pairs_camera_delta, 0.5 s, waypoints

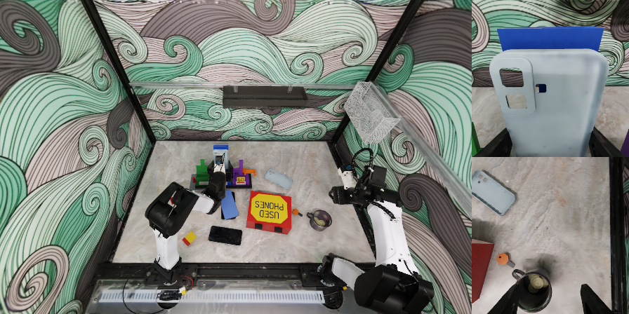R 421 152 789, -3 14 99, 100 -4 4, 60. L -71 27 934, 0 -71 71, 100 1 0, 74. Camera 894, 1 -64 -77

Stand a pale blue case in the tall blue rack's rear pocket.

R: position x=+0 y=+0 z=+0 rotation rx=+0.1 ry=+0.0 rz=+0.0 grip=+1 | L: position x=-1 y=+3 z=+5 rotation rx=+0.0 ry=-0.2 rz=-0.5 grip=-41
